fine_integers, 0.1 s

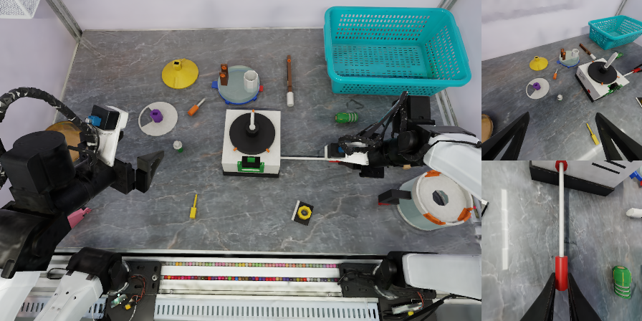R 278 -236 38, 24 47 -85, 97 -3 26, 15. L 236 218 205, 76 -37 -54, -44 -90 0, 95. Camera 5 -2 693, 38 3 -92, 1 -100 -3
27832,-23554,3834,-19989,-20681,-7846,1540,23628,21794,20478,25177,-5850,13748,9500

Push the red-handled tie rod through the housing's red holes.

27749,-22117,3657,-20164,-20606,-7884,0,23631,21793,20496,25176,-5847,13769,9500
